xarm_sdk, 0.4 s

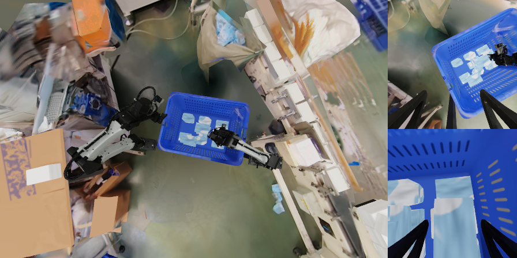R 198 -165 536, 56 -11 -82, -16 -99 3, 93. L 224 288 998, 45 -26 -85, -50 -86 0, 93. Camera 55 0 1753, 11 8 -99, 13 -99 -7
right.set_servo_cartesian([198.2, -164.7, 535.6, 178.1, -34.5, -7.9])
right.set_gripper_position(837)
left.set_servo_cartesian([223.8, 288.2, 997.8, 179.8, -31.3, -30.1])
left.set_gripper_position(843)

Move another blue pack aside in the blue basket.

right.set_servo_cartesian([182.7, -163.6, 514.3, 179.7, -20.0, -7.1])
right.set_gripper_position(850)
left.set_servo_cartesian([223.8, 288.2, 998.1, 179.7, -31.4, -30.1])
left.set_gripper_position(850)
